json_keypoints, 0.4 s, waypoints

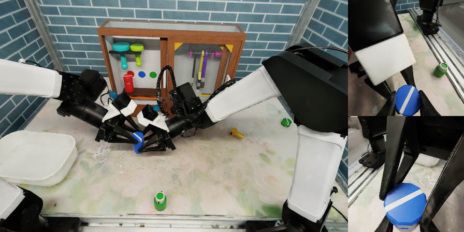R 209 75 102, -32 88 -36, 94 35 1, 34. L 207 85 143, -17 -86 -47, -98 21 -2, 33. Camera -118 -12 522, 74 -2 -68, 1 -100 3
{"right": {"points": [248.4, -29.9, 145.2, 184.2, 65.7, 102.0, 234.7, 84.7, 102.7]}, "left": {"points": [227.8, 188.3, 199.7, 180.9, 90.2, 142.4, 233.1, 79.2, 143.3]}}

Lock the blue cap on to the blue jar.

{"right": {"points": [242.9, -31.5, 147.7, 194.3, 71.3, 108.2, 213.1, 78.2, 108.0]}, "left": {"points": [221.3, 188.0, 214.0, 192.5, 86.2, 156.5, 212.2, 82.6, 156.5]}}
